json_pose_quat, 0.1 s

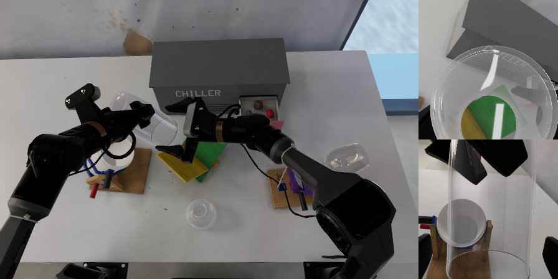R 338 113 246, 18 96 -23, 98 -16 9, 99. L 340 178 297, 69 -29 -67, 12 -86 49, 83. Camera 6 -18 852, 44 4 -90, 1 -100 -4
{"right": {"position": [0.338, 0.113, 0.246], "rotation": [0.374, -0.579, -0.530, -0.494], "gripper": 0.099}, "left": {"position": [0.340, 0.178, 0.297], "rotation": [0.216, 0.900, 0.149, 0.347], "gripper": 0.083}}

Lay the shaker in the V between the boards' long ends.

{"right": {"position": [0.344, 0.135, 0.239], "rotation": [0.368, -0.584, -0.529, -0.494], "gripper": 0.100}, "left": {"rotation": [0.217, 0.900, 0.149, 0.346], "gripper": 0.072}}
